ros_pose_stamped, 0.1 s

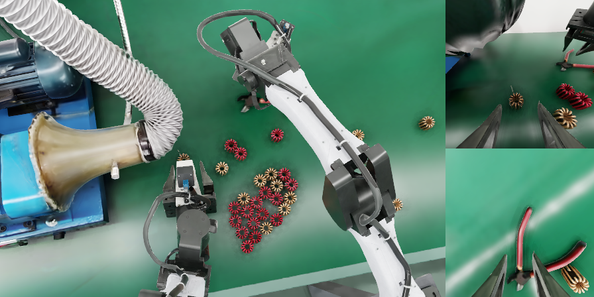R 555 -163 36, 29 -21 -93, -72 -69 -7, 37. L 415 54 41, 90 -22 -37, -24 -97 0, 53. Camera 234 43 1012, 20 -7 -98, -34 -94 0
right_pose: {position: {x: 0.5554, y: -0.1625, z: 0.0358}, orientation: {x: 0.900, y: -0.394, z: 0.181, w: 0.040}}
right_gripper: {position: 0.0370}
left_pose: {position: {x: 0.4148, y: 0.0543, z: 0.0407}, orientation: {x: 0.823, y: -0.100, z: 0.556, w: 0.066}}
left_gripper: {position: 0.0527}

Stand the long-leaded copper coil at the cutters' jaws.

right_pose: {position: {x: 0.5533, y: -0.1621, z: 0.0652}, orientation: {x: 0.907, y: -0.389, z: 0.110, w: -0.120}}
right_gripper: {position: 0.0374}
left_pose: {position: {x: 0.4304, y: 0.0549, z: 0.0263}, orientation: {x: 0.829, y: -0.093, z: 0.549, w: 0.060}}
left_gripper: {position: 0.0518}
